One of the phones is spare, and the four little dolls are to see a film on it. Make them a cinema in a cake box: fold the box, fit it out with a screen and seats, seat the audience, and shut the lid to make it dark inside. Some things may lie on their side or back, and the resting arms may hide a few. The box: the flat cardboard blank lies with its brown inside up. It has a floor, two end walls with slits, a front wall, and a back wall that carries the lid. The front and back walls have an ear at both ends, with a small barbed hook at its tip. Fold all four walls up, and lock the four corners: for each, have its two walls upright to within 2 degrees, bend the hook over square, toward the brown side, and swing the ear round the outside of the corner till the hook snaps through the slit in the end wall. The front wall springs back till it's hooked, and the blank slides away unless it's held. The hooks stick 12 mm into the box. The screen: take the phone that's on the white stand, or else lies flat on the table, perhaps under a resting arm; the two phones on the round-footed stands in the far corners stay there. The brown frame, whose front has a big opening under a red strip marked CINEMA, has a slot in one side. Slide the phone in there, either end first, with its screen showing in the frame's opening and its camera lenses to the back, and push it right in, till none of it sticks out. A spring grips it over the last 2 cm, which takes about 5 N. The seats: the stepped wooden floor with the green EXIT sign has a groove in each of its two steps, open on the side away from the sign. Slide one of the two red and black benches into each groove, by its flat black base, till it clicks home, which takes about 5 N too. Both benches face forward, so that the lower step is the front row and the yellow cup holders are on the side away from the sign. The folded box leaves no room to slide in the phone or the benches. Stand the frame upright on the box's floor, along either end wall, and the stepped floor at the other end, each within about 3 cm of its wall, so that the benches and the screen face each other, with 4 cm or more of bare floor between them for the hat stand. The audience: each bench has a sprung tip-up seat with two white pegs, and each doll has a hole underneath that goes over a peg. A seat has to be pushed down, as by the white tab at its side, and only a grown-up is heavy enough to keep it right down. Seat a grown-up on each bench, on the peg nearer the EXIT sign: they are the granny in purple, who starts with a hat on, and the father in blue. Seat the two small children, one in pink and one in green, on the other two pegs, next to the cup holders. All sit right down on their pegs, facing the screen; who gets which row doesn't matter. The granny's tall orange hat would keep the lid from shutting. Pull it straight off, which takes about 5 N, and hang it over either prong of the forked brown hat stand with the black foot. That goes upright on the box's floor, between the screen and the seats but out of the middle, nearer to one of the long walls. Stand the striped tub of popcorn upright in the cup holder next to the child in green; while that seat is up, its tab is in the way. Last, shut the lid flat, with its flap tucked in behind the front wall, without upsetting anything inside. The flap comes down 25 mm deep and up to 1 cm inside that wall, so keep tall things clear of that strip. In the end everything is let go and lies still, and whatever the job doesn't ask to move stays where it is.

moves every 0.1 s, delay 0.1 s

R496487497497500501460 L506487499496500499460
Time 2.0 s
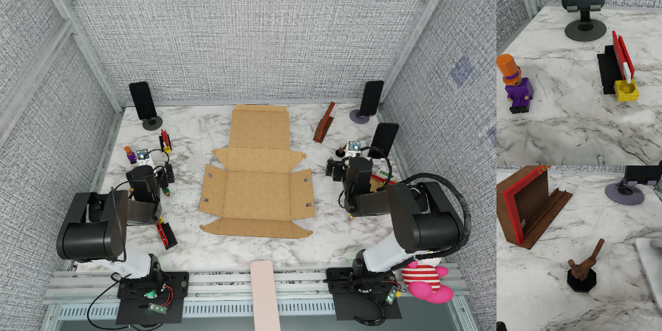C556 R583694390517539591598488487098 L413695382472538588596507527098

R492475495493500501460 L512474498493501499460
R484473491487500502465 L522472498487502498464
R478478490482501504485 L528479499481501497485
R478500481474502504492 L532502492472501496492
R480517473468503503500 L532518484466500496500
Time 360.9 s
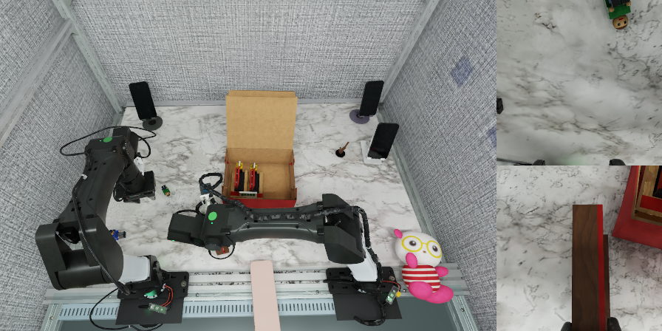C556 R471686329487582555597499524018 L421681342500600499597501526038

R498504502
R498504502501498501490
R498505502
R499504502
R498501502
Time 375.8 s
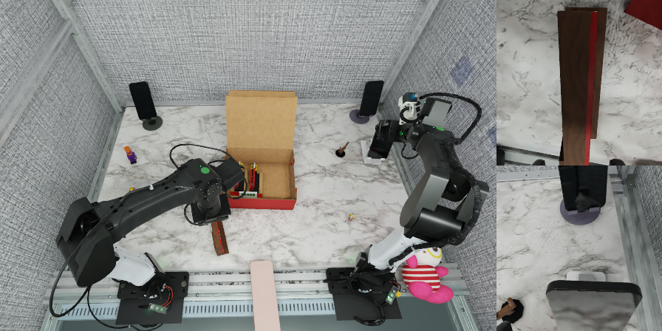C556 R616669404504566575600500496092 L473688328499600499597501526039

L498516501
L497516501
L497515500
L498514500
L498513500
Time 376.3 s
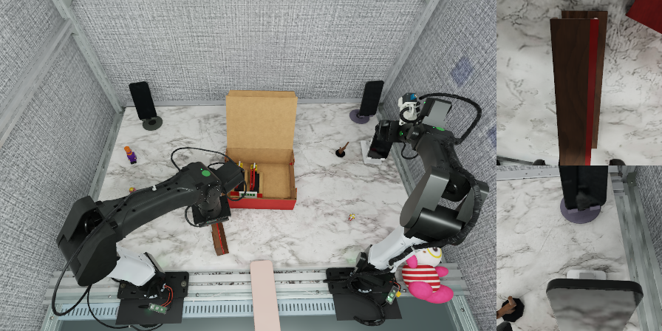C556 R616670404503566575600500496092 L473691328499600500597501525039

L498511500
L498509499
L498507499499500500490
L497507498499500500490
L497507498499500500494
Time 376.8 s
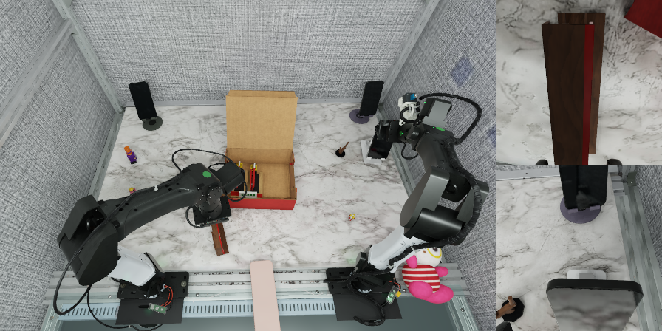C556 R616670404503566575600500496092 L473692329500600500597500525032

L497507498
L497505499
L499503500
L500501500500501500492
L500500500500501500492
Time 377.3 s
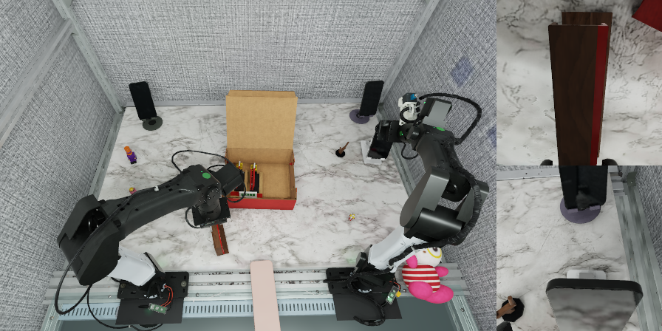C556 R616670404503566575600500496092 L472694328500600499597500525026

L500500500500500500495
hold
hold
hold
L500500499500500500478
L500500499500500500478
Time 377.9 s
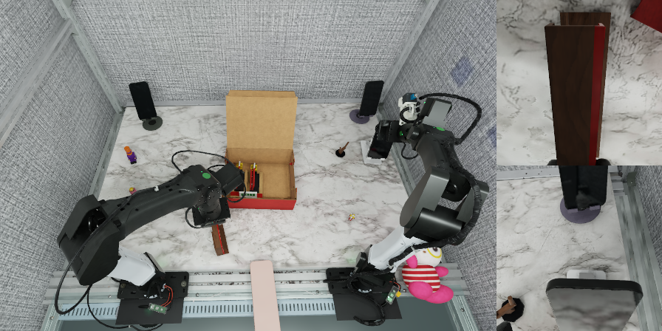C556 R616670404503566575600500496092 L472694328500600499597500525018

L499500499500500500482
L499500500500500500482
L499500499500500500482
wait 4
L499488499
L499477499
L500467500
L502459501501501498490
L502463496498507493490
